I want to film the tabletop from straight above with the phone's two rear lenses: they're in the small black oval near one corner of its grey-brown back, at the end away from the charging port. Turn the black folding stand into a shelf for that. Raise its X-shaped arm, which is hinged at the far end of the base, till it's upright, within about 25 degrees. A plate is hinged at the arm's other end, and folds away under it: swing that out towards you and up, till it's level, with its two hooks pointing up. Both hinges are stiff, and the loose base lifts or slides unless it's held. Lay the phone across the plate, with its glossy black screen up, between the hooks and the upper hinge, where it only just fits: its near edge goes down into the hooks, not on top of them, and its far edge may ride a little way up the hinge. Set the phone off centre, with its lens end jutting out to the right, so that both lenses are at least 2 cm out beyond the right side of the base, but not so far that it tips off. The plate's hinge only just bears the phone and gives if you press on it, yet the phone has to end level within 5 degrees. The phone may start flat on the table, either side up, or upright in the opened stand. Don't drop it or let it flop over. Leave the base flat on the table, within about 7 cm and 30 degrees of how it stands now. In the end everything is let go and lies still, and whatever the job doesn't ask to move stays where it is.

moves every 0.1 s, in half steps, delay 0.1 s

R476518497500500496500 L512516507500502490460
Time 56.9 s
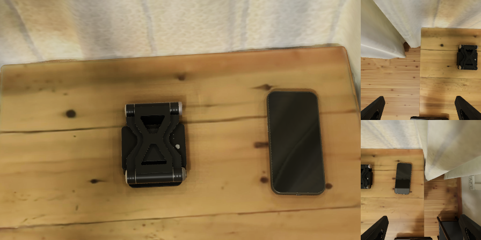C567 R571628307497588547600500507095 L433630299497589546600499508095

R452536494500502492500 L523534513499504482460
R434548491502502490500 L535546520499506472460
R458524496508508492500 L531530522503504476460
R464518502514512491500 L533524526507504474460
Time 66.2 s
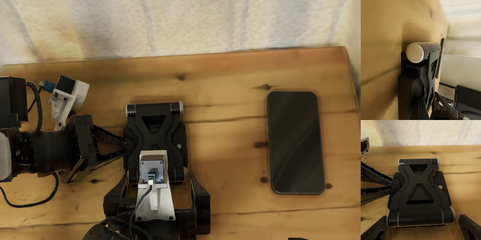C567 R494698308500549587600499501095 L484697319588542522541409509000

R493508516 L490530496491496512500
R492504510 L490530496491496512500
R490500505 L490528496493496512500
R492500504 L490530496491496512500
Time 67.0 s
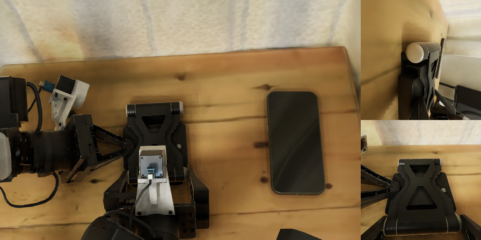C567 R493700310499549587600499502095 L484697319588542522541409509000

R498498502 L490530496491496512500
L490530496491496512500
L490530496491496512500
L490530496491496512500
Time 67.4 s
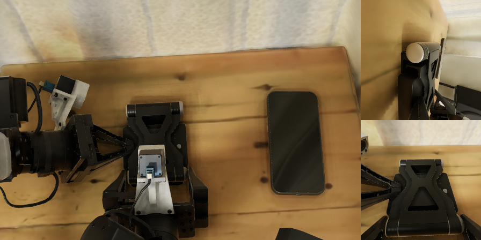C567 R493699310498549587600499503095 L484697319588542522541409509000

L490530496491496512500
L490530496491496512500
R500500500500500500494 L490530496491496512500
R500500500500500500494 L490530496491496512500
R500500500502500500488 L490530496491496512500
R498500500500500500488 L490530496491496512500
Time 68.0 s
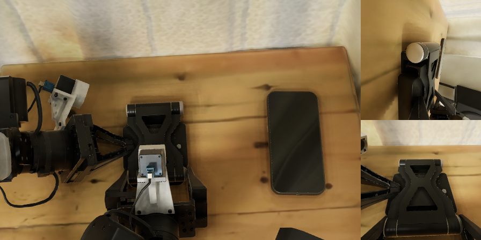C567 R494699310499549587600499502089 L483697320588542522541409509000

R496498500500500502488 L490530496491496512500
R496498500500500502494 L490530496491496512500
R496498500500500502494 L490530496491496512500
R496486502486498501494 L490530494491496512500
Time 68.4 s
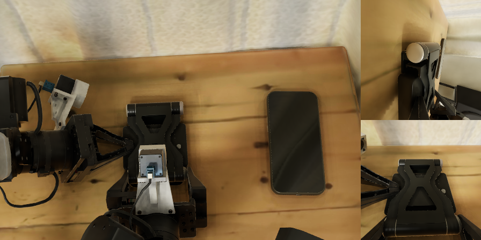C567 R494699310499549587600498502087 L483697320588542522541409509000

R498472502472496501504 L492530496491496512500
R498460504456496500500 L492530494491496512500
R498448504450496500500 L490530494491496512500
R498442504448498499500 L490530494489496511500
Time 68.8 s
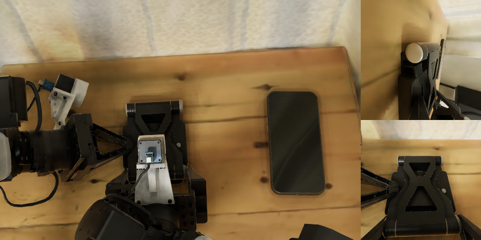C567 R494698311499561580600497503088 L483697320588542523541409508000

R498440504448498501500 L491530490490496509500
R500440506448500501500 L493530488488496509500
R500440508450500504500 L493530488488498509500
R501440512450500504500 L493530486486498509500
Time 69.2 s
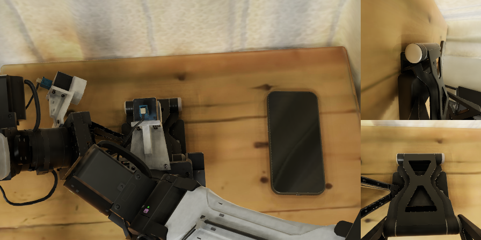C567 R493692313500580560600497504088 L483697321588542524542409507000

R499442516452500502500 L493530488488498509500
R499446520452500500500 L493530488488498509500
R499448522454500500500 L493530486488498509500
R499462514470500503500 L493530488488498509500
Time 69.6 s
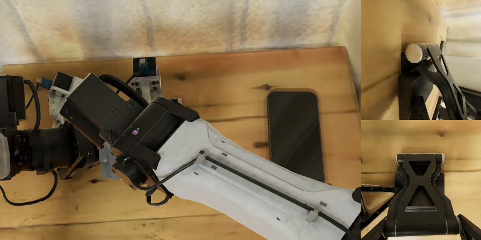C567 R493686316502594535600497504088 L483697321588542524541409507000

R500472508484500503500 L493530486488498509500
R500480502 L493530486488498509500
R500482502 L493530486488498509500
R500482502 L493530486488498509500
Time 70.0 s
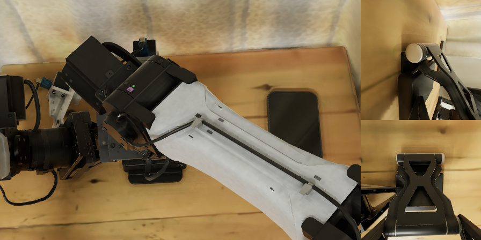C567 R493684317502597525600497504088 L483697321588542524541409507000

R498482502 L493530486488498509500
R498484502 L493530486488498509500
R500484500 L493530486488498509500
R500484500 L493530486488498509500
